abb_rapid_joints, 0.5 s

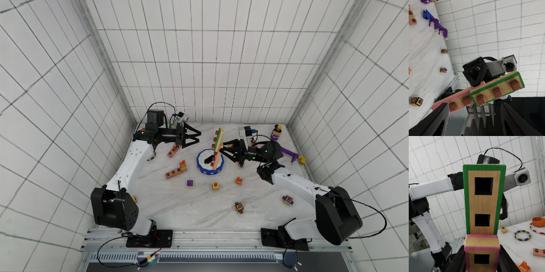R joints 32 81 46 53 -57 34, 271 -14 349, 10 98 18, 95 -4 -32, 31. L joints -9 86 82 -32 75 -44, 316 89 365, 6 -99 -15, -18 -16 97, 54. Camera -129 61 893, 65 0 -76, 0 -100 0
T_ROB_R: MoveAbsJ [32.3,80.8,46.3,53.0,-56.5,34.2], vmax, fine, tool0;
T_ROB_R: g_MoveTo 30.9;
T_ROB_L: MoveAbsJ [-8.9,85.9,81.6,-31.7,75.0,-44.3], vmax, fine, tool0;
T_ROB_L: g_MoveTo 54.0;

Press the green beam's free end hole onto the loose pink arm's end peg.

T_ROB_R: MoveAbsJ [32.0,72.8,44.4,45.0,-56.2,57.1], vmax, fine, tool0;
T_ROB_R: g_MoveTo 0.0;
T_ROB_L: MoveAbsJ [-12.8,79.2,70.1,-2.7,71.6,-47.9], vmax, fine, tool0;
T_ROB_L: g_MoveTo 54.7;
